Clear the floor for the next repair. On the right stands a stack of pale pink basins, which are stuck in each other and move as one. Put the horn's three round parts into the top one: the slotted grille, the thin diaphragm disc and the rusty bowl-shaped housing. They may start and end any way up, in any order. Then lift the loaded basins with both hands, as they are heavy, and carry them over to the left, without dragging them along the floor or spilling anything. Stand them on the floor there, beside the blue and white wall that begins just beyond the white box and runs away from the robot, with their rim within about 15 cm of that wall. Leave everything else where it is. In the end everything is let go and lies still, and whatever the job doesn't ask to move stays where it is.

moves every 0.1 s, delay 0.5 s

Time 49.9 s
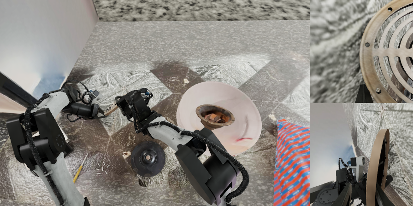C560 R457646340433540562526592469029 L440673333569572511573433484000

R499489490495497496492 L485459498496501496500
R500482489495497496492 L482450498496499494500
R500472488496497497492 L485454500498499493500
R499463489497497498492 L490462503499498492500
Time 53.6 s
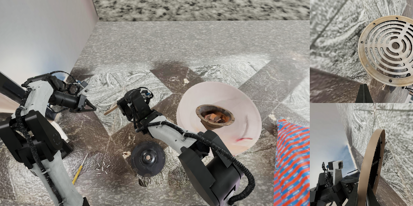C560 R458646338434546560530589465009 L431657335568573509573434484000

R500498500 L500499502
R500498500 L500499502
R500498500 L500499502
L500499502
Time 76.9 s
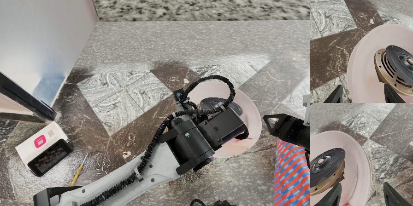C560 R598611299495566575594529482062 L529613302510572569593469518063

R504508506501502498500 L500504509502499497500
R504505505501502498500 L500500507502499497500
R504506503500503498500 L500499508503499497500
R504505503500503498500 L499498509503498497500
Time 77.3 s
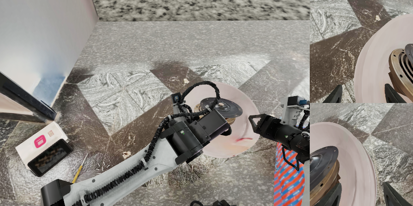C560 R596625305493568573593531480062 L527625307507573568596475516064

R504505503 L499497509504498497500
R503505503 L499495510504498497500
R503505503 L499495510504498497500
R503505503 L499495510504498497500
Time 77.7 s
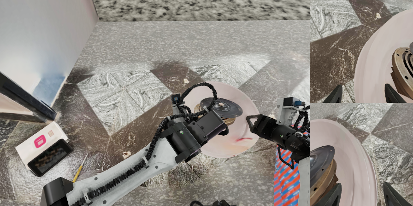C560 R596627306493567574593531480062 L527627307508574567596475516064

R504504502 L499495510504498497500
R504505502 L499495511505498497500
R503504502 L499495511505498497500
R503503502 L499494511505498497500
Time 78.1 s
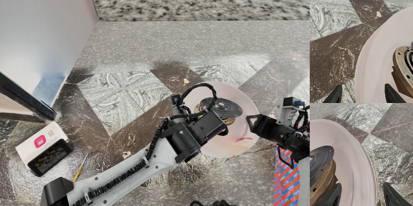C560 R596627306494568573593531480062 L527628307508574566596476515064

R502503502 L499494511505498497500
R502503502 L499493511505498497500
R502503501 L499494511505497497500
R502503501 L499493511505497497500
R502503501 L499493511505497497500
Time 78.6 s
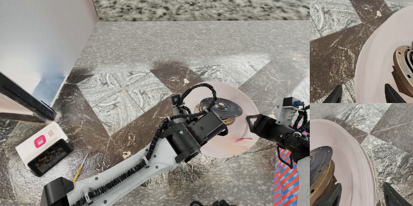C560 R597627306494568573593530479062 L527628306508575566596476515064

R502503501 L499493511505497497500
R502503501 L499493511505497497500
R502502501 L499493511505497497500
L499494511505498497500
L499494509504498498500
L498496506503498499500
L498496504503499500500
L498496504503499500500
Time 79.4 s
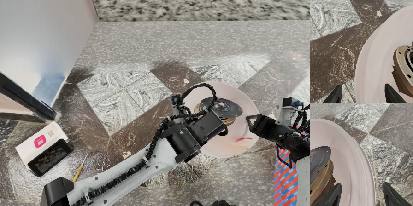C560 R597628306495568573593530478062 L527628307509574566596476515064

L498496504503499500500
L498496503
L498497503
L497497503
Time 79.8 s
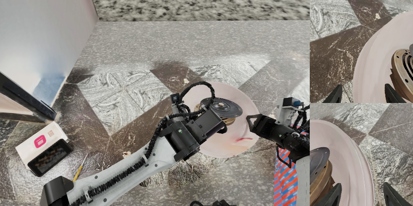C560 R597628306496568574593529478062 L527628308509573567595473516064

L497497502
L497498502
L497498502
L498497502
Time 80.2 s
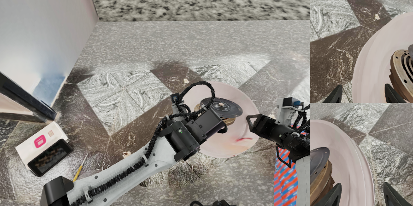C560 R597628306496568574593529478062 L528627309510573568595473516064

L498497502
L498497502
R496494498502499500482 L498490501503498500481
R492488497503499499482 L498483500504497501481
R493477501507497497460 L499471504508496497460
R495467506511495496460 L500459507511496493460
R498458511515494494469 L497451511514495491470
R501447516520492490486 L495443512517494490487
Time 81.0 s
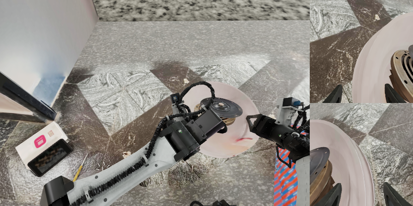C560 R597628306496568574593529478059 L527627309509573568595473516059

R500434518524491487486 L494429514521493488487
R500420520529489484486 L492414516524491485487
R496413518528489485490 L487407514524491487490
R492407515528488486490 L481401511524490489490
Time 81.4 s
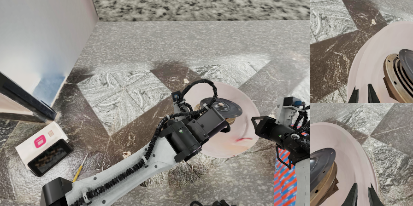C560 R596626306496566575593530479015 L529624310511570571594469516014

R496406515524490487490 L483401511521492491490
R501405518522493487490 L487404513519494492490
R498389519527493483490 L483389514523494488490
R496374520533494478490 L479378514526494485490
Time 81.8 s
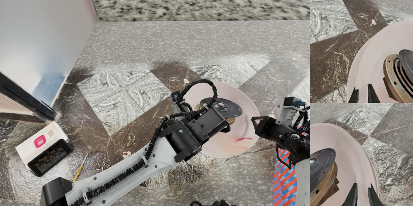C560 R596626306496566575593530478015 L529624310511570571594469517014

R489370524536494477490 L471387515526494487490
R482370526537495477490 L463395516526495489490
R472365530542496477490 L455392519529495487490
R464357532547496477490 L448383519532496485490
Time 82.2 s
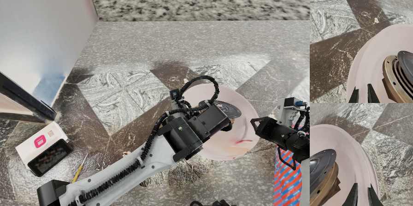C560 R593624303492571570590536474014 L526619308509573568594472518013

R452366533548497481490 L435385518534496486490
R445374535548498485490 L429388517536496486490
R439374542549498488490 L424392517537497487490
R437374548550499493490 L423395519538498489490
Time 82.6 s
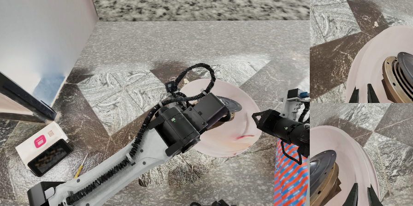C560 R590616306494572569590534472013 L523613310509574567593470521013

R436376549550501496490 L424395520539500492490
R435377549549502500490 L426394522541502494490
R432377550548501503490 L427392523543503497490
R432377550547501505490 L428389524545504499490
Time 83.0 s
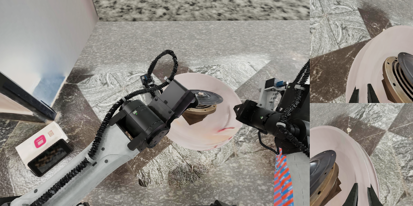C560 R571612311492572569591534475013 L504609313507574567592469524013

R433381547544501505490 L430386526546505502490
R434387544540501505490 L431385529547506506490
R433388543539501506490 L430383532548507510490
R433390542538501507490 L429381535548508513490
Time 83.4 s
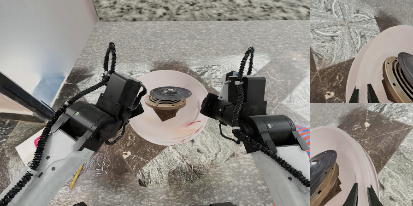C560 R544612317488572568592534481013 L477610316504575566591470529013

R434391540537501508490 L428384533546508516490
R437392538535502509490 L429387533544509519490
R443395537534503510490 L433386538544509522490
R449395537534504511490 L435384541545510525490
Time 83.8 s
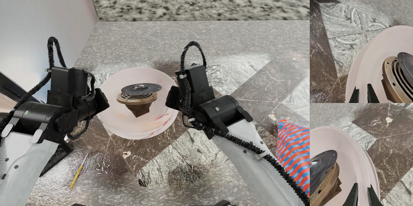C560 R518612325483572567593534486013 L451610320501576565589470535012

R456396535535504512490 L441385541545510527490
R461396534535505513490 L444386541544510528490
R469396532536505514490 L451396541542510528490
R475395531536505515490 L456407540539510528490
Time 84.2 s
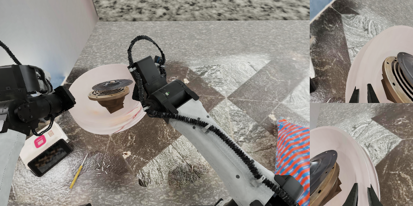C560 R491612331479572566594534494013 L425610321497576565585468541012

R481397532537506516490 L466407539539510528490
R484397533538505518490 L471407538539510528490
R494384529540506519490 L479401535540510529490
R501371527542505521490 L483397533541509529490
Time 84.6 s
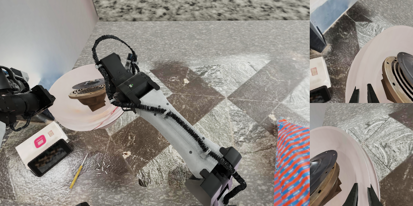C560 R471615337476573565594533497013 L406614324494576565583468545012

R504374527541506521490 L487397533541509530490
R505378528541505521490 L488398533541508530490
R507379527540506521490 L490400533540508530490
R508380526539506520490 L490403533539509529490
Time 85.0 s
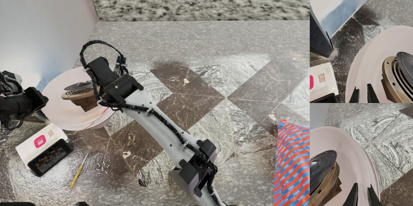C560 R462620339475572564594534499013 L397618326493576564583469546012

R508384523537505518490 L490411530536508527490
R508390520534504517490 L489419528533507526490
R509412517527503512490 L492433522526506522490
R508434515520502506490 L493447517519506519490
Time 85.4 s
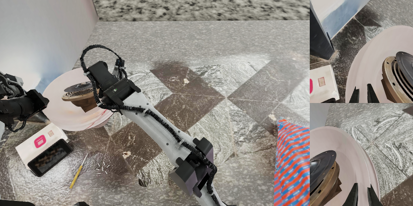C560 R461624341474570566594535500013 L395622327492574566583468546012

R508439513518501505490 L493451515517505517490
R507445512516500503490 L493456513515505516490
R508453510514500502490 L494462511512505515490
R508461509512499500490 L495469510510505514490
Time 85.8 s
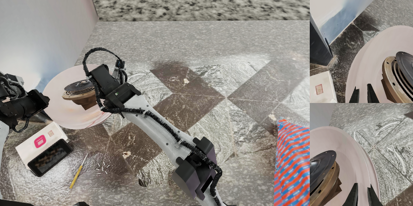C560 R460625343473566570593537501013 L395622329491570571584467543012

R509471507509499498490 L496477507507504512490
R510481505507498496490 L497486504504504510490
R511491502504498493490 L498494500501503509490
R512502499501497491490 L499502497498503507490
R513511497498497489490 L500510493495503505490
R516521495495496487490 L501518490492503504490
R516525494494496486490 L503520489491503503490
R517528493494496485490 L504522488490503502490
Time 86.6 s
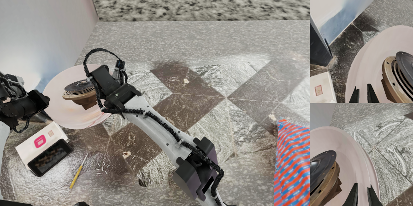C560 R460625343473566570593537502013 L395622329491570571584467543012

R515516496497497487490 L503512492494504504490
R514504500500498489490 L502502496498504506490
R513511501500499489540 L502508498497506505540
R511518502500500488540 L501514499497507504540
R511518502500500489529 L502513500498506503529
R510515503500501491500 L504508502500505501500
R509513503500501492500 L503502503501503500500
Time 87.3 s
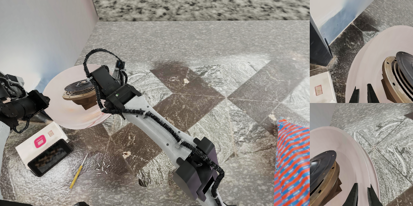C560 R460625343473566570593537502013 L395623329491570571584467543012

R508509503500501493500 L502498504502503500500
R508509503500501493500 L502497505502502500500
R508509503500501493500 L502497505502502500500
R508509503500501494500 L502497505502502500500
